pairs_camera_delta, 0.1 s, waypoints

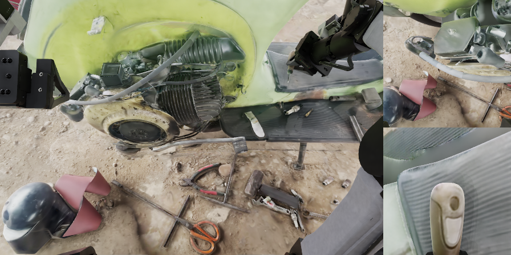R 293 -183 569, -20 -5 98, 82 53 20, 20. L -257 -54 323, 0 7 100, 100 -1 0, 92. Camera 755, 0 -52 -86

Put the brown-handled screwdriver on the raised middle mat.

R: position x=-4 y=-4 z=+16 rotation rx=+2.0 ry=-1.6 rz=-1.5 grip=-17 | L: position x=+0 y=+0 z=+0
